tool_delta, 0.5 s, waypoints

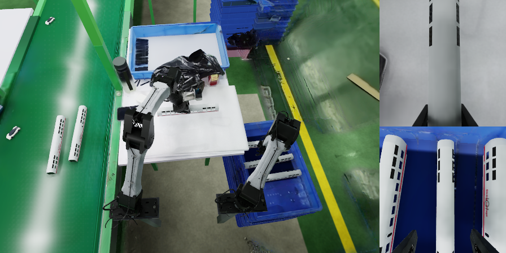R 464 1189 441, 48 87 9, 21 -1 -98, 65. L -12 910 584, 48 87 4, 10 -2 -99, 34. Camera 990, 0 88 47, 100 0 0

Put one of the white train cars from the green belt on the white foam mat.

R483504534499500501499 L488501522500500500490
